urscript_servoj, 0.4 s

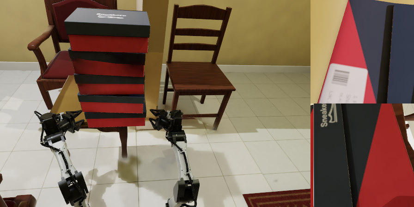R joints -1 78 89 -19 -41 93, 392 -125 465, 76 65 -9, -16 5 -99, 59. L joints 28 89 98 -23 67 -85, 412 272 453, 77 -63 -9, 16 5 99, 59. Camera -400 5 1194, 77 -14 -62, -12 -99 7
servoj([-0.0107, 1.3553, 1.5557, -0.3253, -0.7084, 1.6304]) # right
rq_move(96) # right
servoj([0.4872, 1.5500, 1.7156, -0.3992, 1.1662, -1.4922]) # left
rq_move(95) # left

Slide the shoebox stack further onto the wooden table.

servoj([0.0104, 1.3381, 1.5380, -0.2773, -0.6447, 1.6142]) # right
rq_move(97) # right
servoj([0.4858, 1.5050, 1.6935, -0.3594, 1.1588, -1.5018]) # left
rq_move(97) # left
